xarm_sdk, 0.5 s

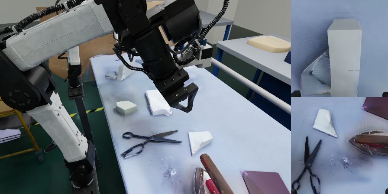R 283 -348 305, 48 -1 -88, -1 -100 1, 94. L 319 343 116, 4 2 -100, 58 -81 1, 87. Camera 81 -664 570, 28 76 -59, 94 -34 0
right.set_servo_cartesian([282.8, -347.8, 305.5, 179.6, -28.4, -0.5])
right.set_gripper_position(850)
left.set_servo_cartesian([318.6, 342.5, 116.0, 179.6, -2.5, 35.5])
left.set_gripper_position(785)

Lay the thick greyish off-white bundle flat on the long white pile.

right.set_servo_cartesian([282.8, -347.7, 305.6, 179.7, -28.4, -0.5])
left.set_servo_cartesian([319.5, 334.8, 61.4, 177.6, 1.1, 33.8])
left.set_gripper_position(684)
